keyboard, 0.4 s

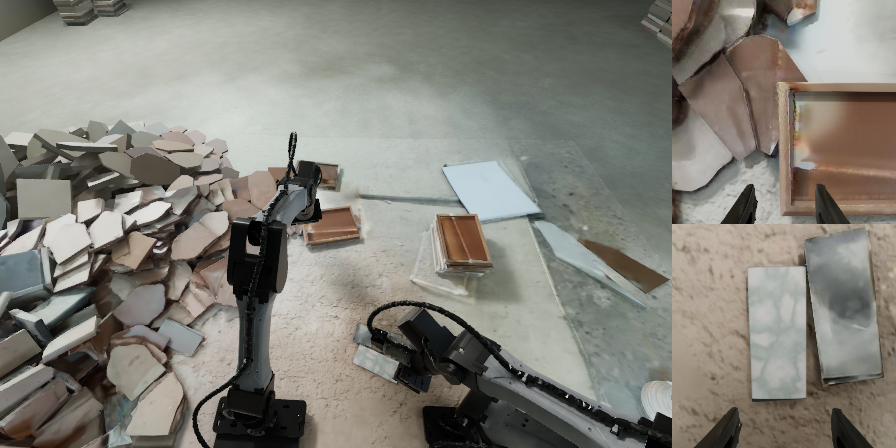R 139 770 207, -31 93 17, 44 -2 90, 61. L -114 738 630, -11 91 40, 98 3 20, 40. Camera 824, -1 77 64, 100 2 0

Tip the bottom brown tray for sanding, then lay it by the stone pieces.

L> r1 x1
